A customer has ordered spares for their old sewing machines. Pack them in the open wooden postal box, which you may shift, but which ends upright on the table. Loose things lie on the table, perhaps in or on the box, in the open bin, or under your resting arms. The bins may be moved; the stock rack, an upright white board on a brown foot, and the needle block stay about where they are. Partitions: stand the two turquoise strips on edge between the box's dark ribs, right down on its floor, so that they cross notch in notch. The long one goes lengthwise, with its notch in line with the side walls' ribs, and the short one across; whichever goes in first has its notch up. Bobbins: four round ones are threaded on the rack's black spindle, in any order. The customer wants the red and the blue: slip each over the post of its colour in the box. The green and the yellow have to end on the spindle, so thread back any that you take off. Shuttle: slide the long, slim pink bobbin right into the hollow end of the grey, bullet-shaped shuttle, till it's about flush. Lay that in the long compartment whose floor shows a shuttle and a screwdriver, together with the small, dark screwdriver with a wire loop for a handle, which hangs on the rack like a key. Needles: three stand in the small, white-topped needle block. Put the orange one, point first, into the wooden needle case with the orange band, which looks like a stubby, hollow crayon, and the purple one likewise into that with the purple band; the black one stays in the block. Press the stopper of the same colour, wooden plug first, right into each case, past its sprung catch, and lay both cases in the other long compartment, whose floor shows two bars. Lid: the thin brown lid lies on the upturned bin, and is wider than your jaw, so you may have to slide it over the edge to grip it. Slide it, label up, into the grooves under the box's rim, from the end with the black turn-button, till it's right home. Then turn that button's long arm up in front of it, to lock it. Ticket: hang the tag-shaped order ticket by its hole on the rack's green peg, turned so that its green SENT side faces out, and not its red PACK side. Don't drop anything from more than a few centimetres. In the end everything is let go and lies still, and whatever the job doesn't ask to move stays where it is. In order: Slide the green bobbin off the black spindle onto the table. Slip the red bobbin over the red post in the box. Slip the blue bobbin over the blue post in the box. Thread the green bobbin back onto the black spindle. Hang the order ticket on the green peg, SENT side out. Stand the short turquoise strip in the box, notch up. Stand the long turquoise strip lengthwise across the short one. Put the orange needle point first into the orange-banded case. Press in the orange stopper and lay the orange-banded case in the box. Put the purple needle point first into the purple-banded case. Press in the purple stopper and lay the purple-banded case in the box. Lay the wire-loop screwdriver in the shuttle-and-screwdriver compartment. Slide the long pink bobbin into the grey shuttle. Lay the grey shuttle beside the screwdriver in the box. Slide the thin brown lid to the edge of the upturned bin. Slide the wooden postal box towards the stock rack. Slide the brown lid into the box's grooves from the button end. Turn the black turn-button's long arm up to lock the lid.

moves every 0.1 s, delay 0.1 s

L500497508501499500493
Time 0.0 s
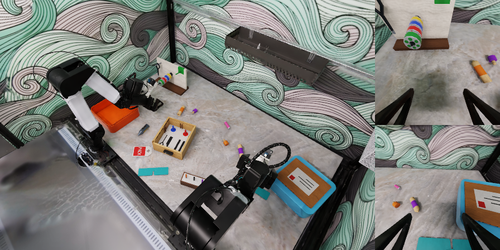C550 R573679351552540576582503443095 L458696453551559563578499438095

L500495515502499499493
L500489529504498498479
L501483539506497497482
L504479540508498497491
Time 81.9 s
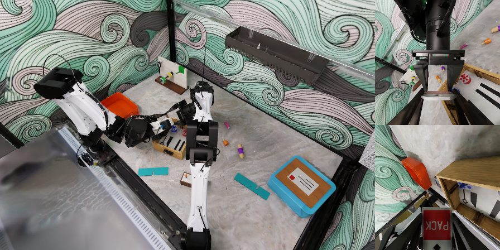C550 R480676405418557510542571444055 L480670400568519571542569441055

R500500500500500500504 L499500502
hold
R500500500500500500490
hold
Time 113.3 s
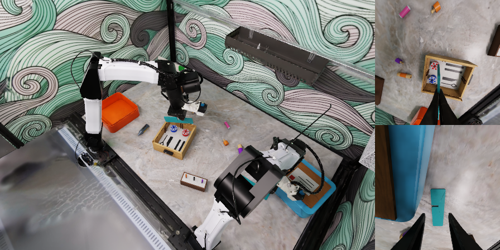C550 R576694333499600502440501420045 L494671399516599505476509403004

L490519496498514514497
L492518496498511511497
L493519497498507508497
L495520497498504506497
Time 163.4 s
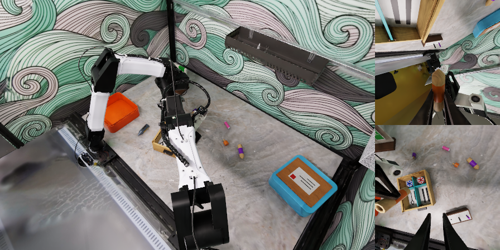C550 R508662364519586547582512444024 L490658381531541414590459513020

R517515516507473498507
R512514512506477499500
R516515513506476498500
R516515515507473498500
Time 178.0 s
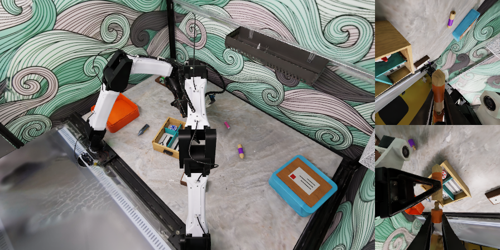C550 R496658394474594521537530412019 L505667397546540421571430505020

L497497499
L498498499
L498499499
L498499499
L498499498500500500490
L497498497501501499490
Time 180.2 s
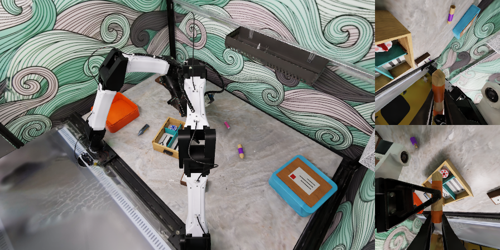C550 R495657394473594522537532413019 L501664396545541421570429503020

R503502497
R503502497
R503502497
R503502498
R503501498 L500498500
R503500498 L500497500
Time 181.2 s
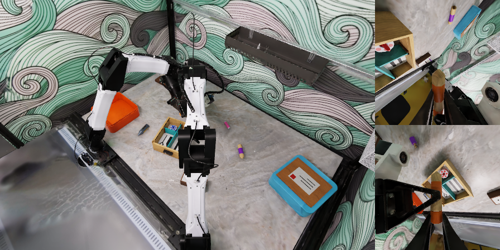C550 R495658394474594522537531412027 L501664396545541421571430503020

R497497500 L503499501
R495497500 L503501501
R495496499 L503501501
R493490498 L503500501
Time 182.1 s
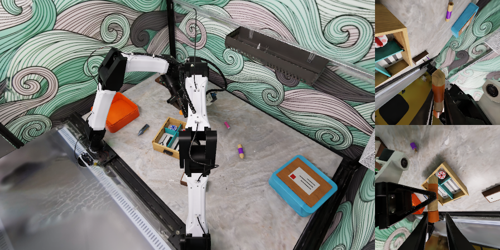C550 R497652391476595521537529412034 L501662396546539420570428505020

R486488493502498503500 L499507501
R484492491505498503500 L499507500
R484496480506497503500 L499506499
R483487476511495503500 L499505499
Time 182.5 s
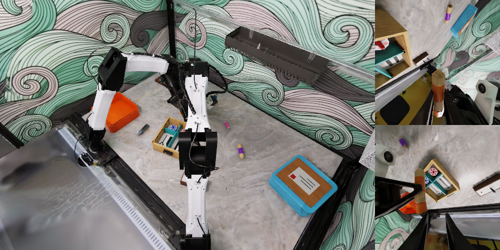C550 R497656382477597512537520409034 L501662397546540421569428504020

R484479485514495503500 L499504498
R497486496515491501500 L499509497505500502490
R510500502514486499500 L500514496510500503490
R509506507511486499500 L500512496509499502490
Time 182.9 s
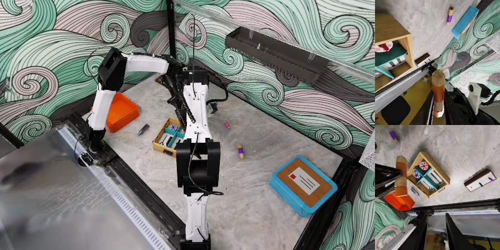C550 R498654372478596514542523412034 L501665397545544422571429501020

R517507511512484498500 L500509495513498502490
R521504514514480497500 L499508493517496503490
R518503512513481497500 L499507494516496503490
R522504512514480496500 L500507495518495503490
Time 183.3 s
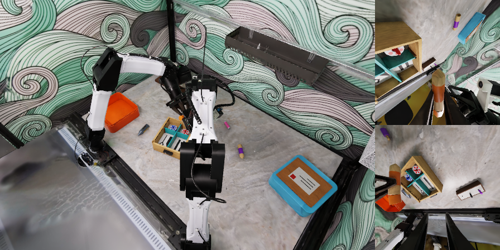C550 R507660370480597512553521418034 L499668394544556430573432493020

R523505512515477495500 L501510496520494504490
R519503512514479496500 L499511497517494504490
R523504514514479495506 L499511496518494504490
R525506514514477494506 L500511498520494503490
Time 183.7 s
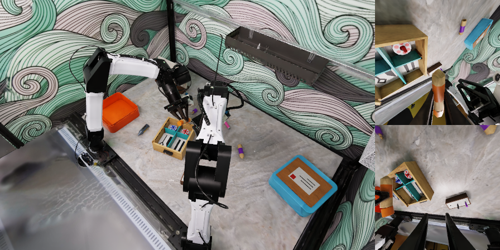C550 R515665368483598511566520427035 L498671392543567440576437484020

R521505514514480495500 L500510499517494503490
R524506514514479494500 L500509498519494503490
R526506515515477493500 L500510499520493503490
R522503515514479494500 L500509499518493502490
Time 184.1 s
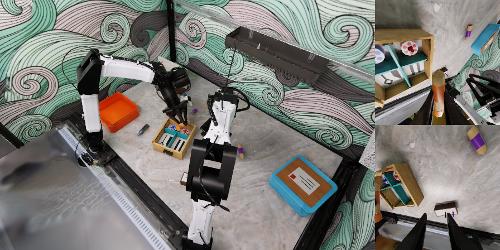C550 R526672365487599511579517441039 L496675389541580456580445475020

R526505516514479493500 L500508499519493502490
R528507517514477493500 L501508500521493502490
R525507517513479493500 L501508502519493501490
R528510522513479493500 L501507501519493501490
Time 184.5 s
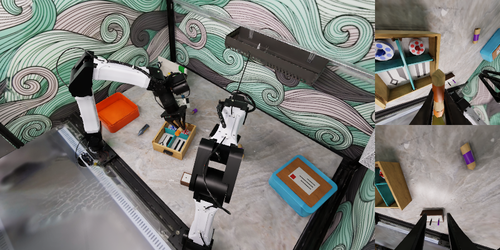C550 R536676363491599512589514456039 L494678385537588471583454468020

R529514527513478493500 L501507502519492501490
R528516529512479493500 L502506502518493500490
R530522531510480494500 L502506500518493500490
R530523534509480493500 L502505500517493500490
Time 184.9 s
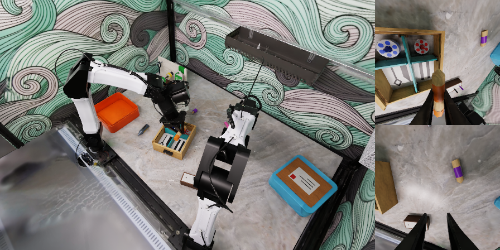C550 R546681365495599515595509472039 L493681383534593486585463463020

R532523537510479493500 L502504500516493499490
R535519540511479492500 L502504501514494499490
R534513541513480492500 L502504502512494499490
R530509539513483493500 L503502503509495498490
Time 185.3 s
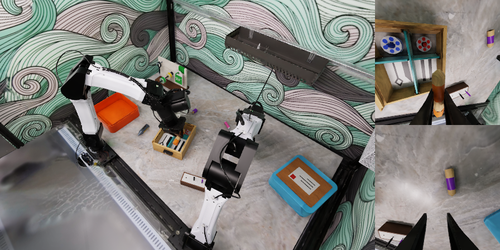C550 R556691369497599514599505488039 L492683381532595498587470461020

R524506536512485494500 L504506503507496498490
R520505534511487495500 L504510504506496498490
R513501531511490496500 L504509504504497498490
R508498528510493498500 L505511504504497498490
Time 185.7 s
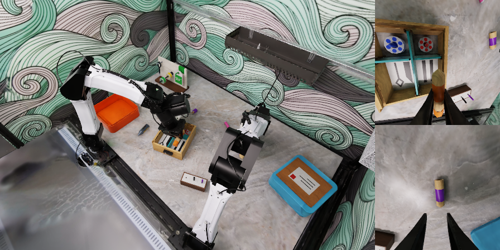C550 R562694372499599516600501498039 L492684381532595502588472461020

R504496526509495499500 L505512504503498498490
R503495525509496499500 L505512504503498498490
R502496523509497500500 L505513503503498498490
R501496522509498500500 L506513503503498498490
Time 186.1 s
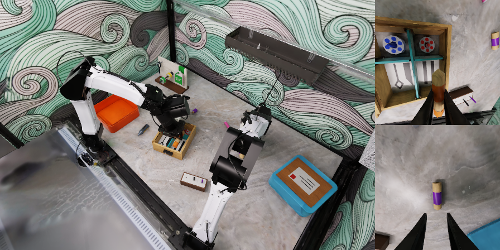C550 R563694373500599517600500501039 L492686381532595503588471461020

R500496521508498500500 L506514503502498498490
R499497516506498501500 L506515502502498499490
R499498511504499501500 L505516502502498499490
R498499505 L505515502
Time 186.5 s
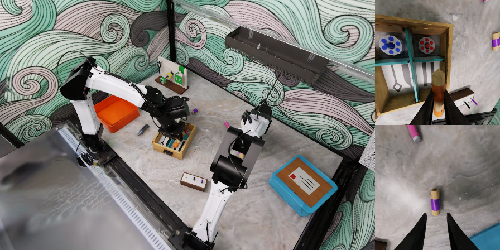C550 R564693378500597523600500502039 L492688381534594504587470461020

R498500501 L504513502
L505510502
L505509502
L504509502
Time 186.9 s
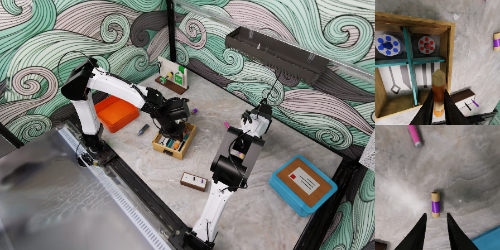C550 R564693378499597524600500502039 L492689381534594504587470461020

L503509502
L502508502
L502504502
L502500502
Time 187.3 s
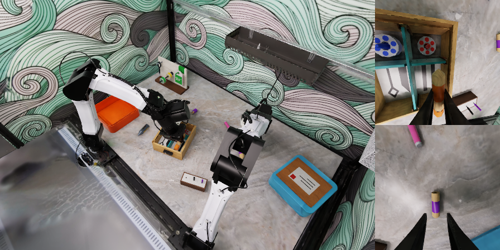C550 R564693378499597524600500502039 L493692381534594505588471462020

hold
hold
hold
hold
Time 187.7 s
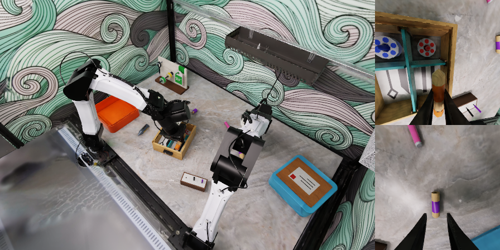C550 R564693378499597524600500502039 L493692382534594506588471462020

R499507500 L500501500
R498513502 L500503500
R497520502 L500505500500500501490
R496527501 L500507500
R498527500 L499511500500500503490
R500524501 L499512500500500504490
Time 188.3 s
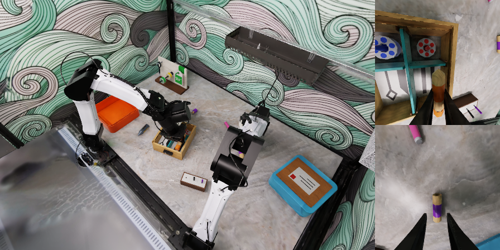C550 R563698378499597524600501503039 L493693382534594506588471462020

R502519503 L499514500500500504490
R502517503 L499513500500500504490
R501513503 L501507500
R500510501 L501506500
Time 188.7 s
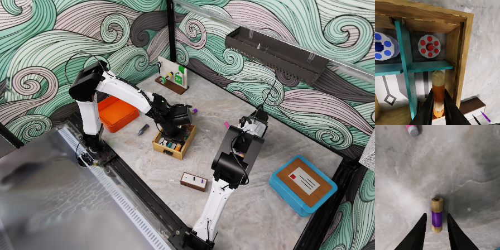C550 R563703379499597524600500503039 L492698382529596506589476462020

R499507500 L502505500500500501490
R499506499 L502507500
R499506499 L501509500500500503490
R499506498 L501509500
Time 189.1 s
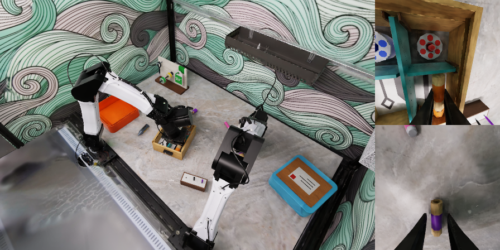C550 R563703379499597525600500503039 L493700382527596506590477462020

R499506498 L501506500
R500505499 L502501500
R501503500 L502499500
hold
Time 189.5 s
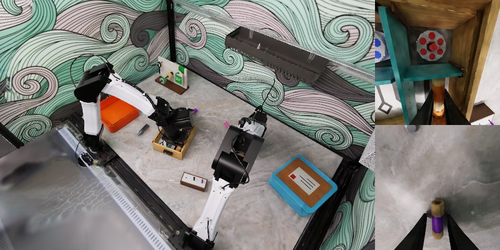C550 R563705379499597524600501502039 L493702382526596506590478462020

hold
hold
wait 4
R501499500500500499471 L501499500500500501514
R501499500500500499471 L501499500500500501507
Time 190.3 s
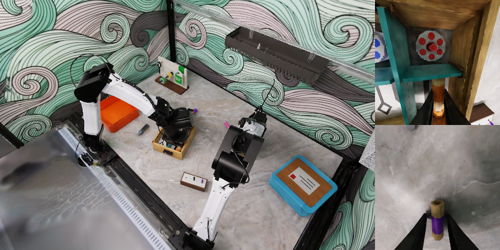C550 R563705379499597524600500502026 L493702382526596506590478462022

R500499500500500500484
R500499500500500500491
R500499500500500500491
R500499501500500500491
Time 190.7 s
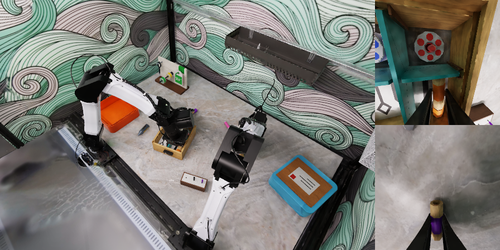C550 R563705379499597524600500502019 L493701382526596506590478462027

hold
L498493500
L495486500
L496479500
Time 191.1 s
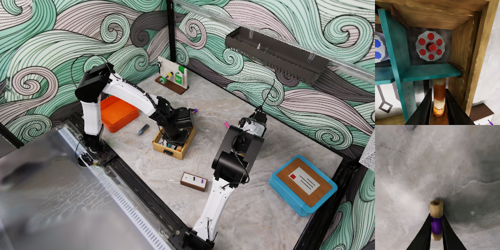C550 R563705379499597524600500502019 L493701382525597506590479462027

L497474500
L499471500
L499472500
L499476500
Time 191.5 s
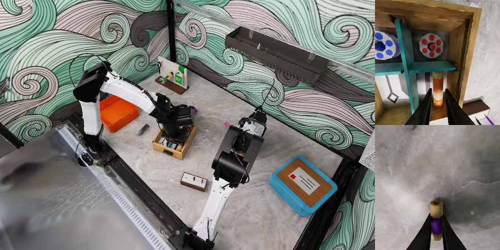C550 R563705379500597524600500502019 L492697382523597506591480462027

L499480500
L499481500
L500480500
L501479500500500496500
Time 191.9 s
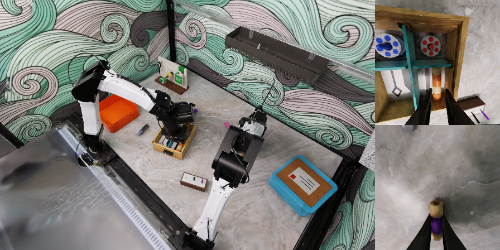C550 R563705379500597524600500502019 L492694382523597506591481462027

L501481500500500496500
L500484500500500496500
L500486500500500497500
L501488500500500497500
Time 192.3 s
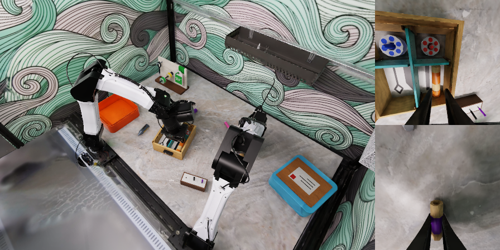C550 R563705379500597523600500502019 L492692382523597506591481462027

L502488500500500496500
L502488500500500496500
L501490500500500497500
L501493500
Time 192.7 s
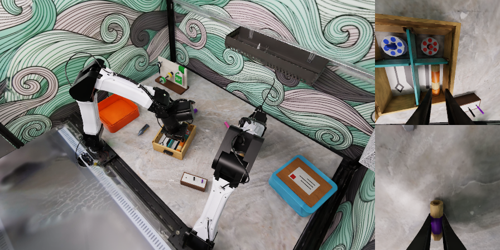C550 R563705379500597523600500502020 L492690382525597506590479462027

hold
hold
hold
R499491499 L502496494501502501500
R499483498 L503492487502503502500
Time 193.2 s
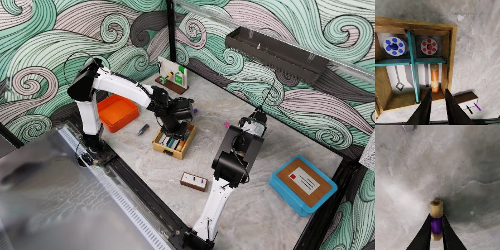C550 R563705379500597523600500502020 L492688382526596506590479462027

R501473493500501500490 L510484473505507503500
R502464487500502500490 L513480464507510504500
R503462477501504499490 L514487461509511506500
R504462471503505498490 L511497464509510507500
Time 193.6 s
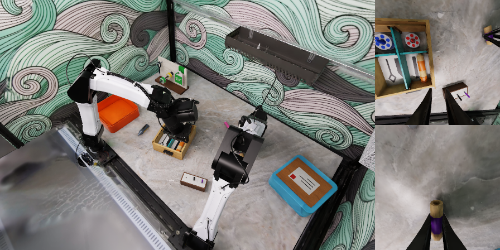C550 R562702377498598521600502502020 L498679372530595507585477453027

R506468465503507498490 L507505471510508508500
R504477458501507499490 L508511472510508508500
R503482456500507500490 L512512471510508507500
R502483455500507500490 L514514470510508506500
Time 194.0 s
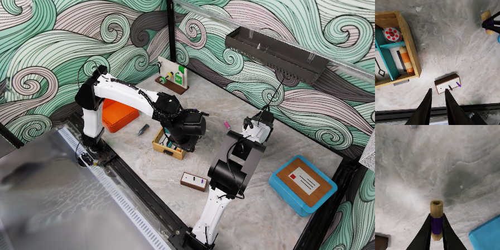C550 R564693366500597522600501495020 L505675358529595511579483441027

R502482459501507499490 L514520470510509506500
R501482463501506499490 L512524471510509506500
R500485467501505499490 L511526474510508506500
R499489475501503499490 L507523484508506505500
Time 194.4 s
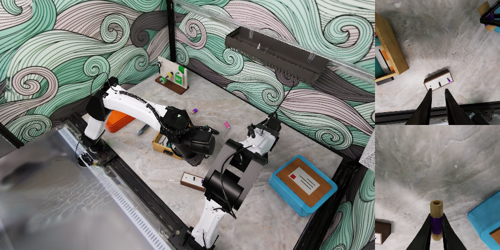C550 R565688355502597523599500488020 L511678346529595515573488433027

R499493480 L505524489508506505500
R498494484500501500490 L504523492508506505500
R498495486 L506523491507505504500
R498494486 L505524493507505504500
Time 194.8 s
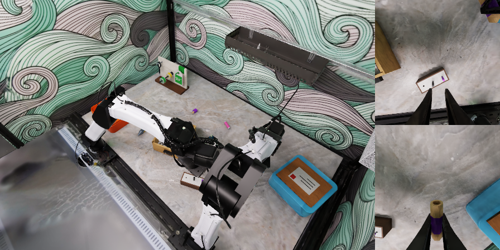C550 R565688352503597522599501485020 L513681342529594517570491429027

R498494487 L502523493506505505500
R498494488501500499490 L501520495506504504500
R498495490 L502518497505504504500
R497496491 L501519498506504504500
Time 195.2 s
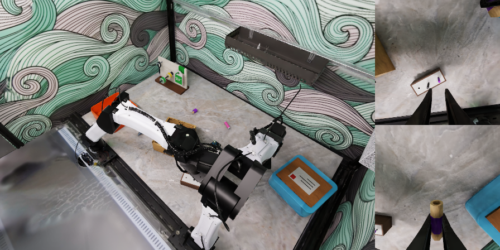C550 R565687350503597522599501485020 L514683339529594518568493427027

R498496493 L502520497505504504500
R498496493 L501521496506504504500
R500495495 L500520498505503504500
R500497498 L499518500505503504500
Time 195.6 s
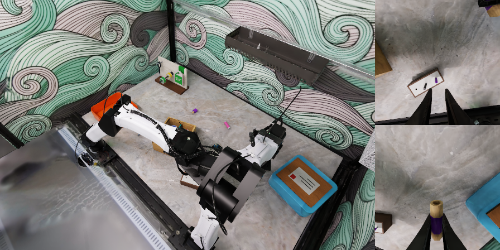C550 R565686348503597523599500485020 L516685337529594519567494426027

L498516503504502504500
L499515504504502504500
L499516503504502504500
L499515503504502504500
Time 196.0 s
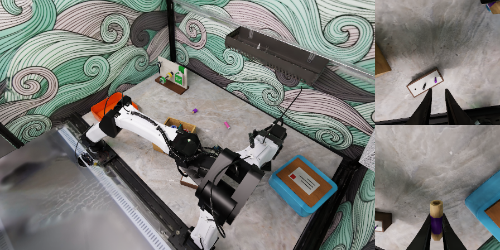C550 R564686348503597523599500485020 L516685337529594519566495425027

L498515503504502504500
L498510503503501503500
L499503502
hold
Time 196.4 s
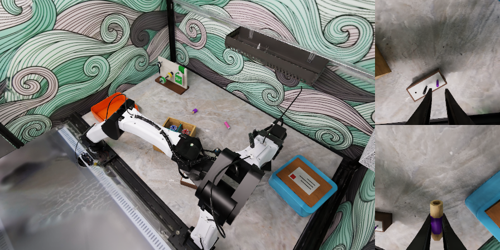C550 R564686348503597523599500485020 L515689338525594522565500424027

hold
L500498500
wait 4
L501504499499499499500
L502510499
L502510498
L501514499
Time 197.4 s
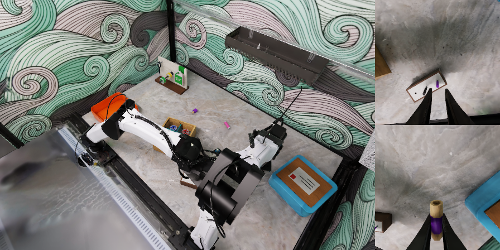C550 R565686348504597523599500485020 L515689338526594522565500424026

L500515499
L499517500
L499515500
L500514500
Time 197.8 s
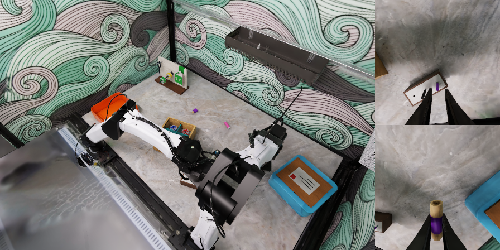C550 R565686348504597523599500485020 L515692338526594522565500424026

L500514499
L500514499
L500512500
L500510500
